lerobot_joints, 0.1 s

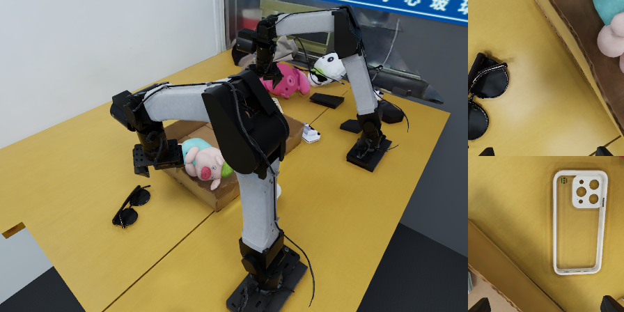R joints 12 120 107 -72 14 55, 424 -260 129, 13 -21 -97, -69 -72 6, 83. L joints 2 97 76 -57 10 38, 353 293 129, 21 -16 -96, -61 -80 0, 72. Camera -134 586 651, 48 -58 -66, -77 -64 1
{"right_j1.pos": 11.9, "right_j2.pos": 119.8, "right_j3.pos": 107.3, "right_j4.pos": -72.2, "right_j5.pos": 13.7, "right_j6.pos": 54.9, "right_grip.pos": 88, "left_j1.pos": 1.9, "left_j2.pos": 96.7, "left_j3.pos": 76.3, "left_j4.pos": -57.4, "left_j5.pos": 10.0, "left_j6.pos": 37.9, "left_grip.pos": 76}

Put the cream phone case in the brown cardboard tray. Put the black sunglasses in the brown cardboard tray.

{"right_j1.pos": 9.3, "right_j2.pos": 115.3, "right_j3.pos": 102.3, "right_j4.pos": -68.3, "right_j5.pos": 11.8, "right_j6.pos": 51.4, "right_grip.pos": 93, "left_j1.pos": 7.9, "left_j2.pos": 100.6, "left_j3.pos": 78.7, "left_j4.pos": -57.5, "left_j5.pos": 16.2, "left_j6.pos": 53.7, "left_grip.pos": 82}
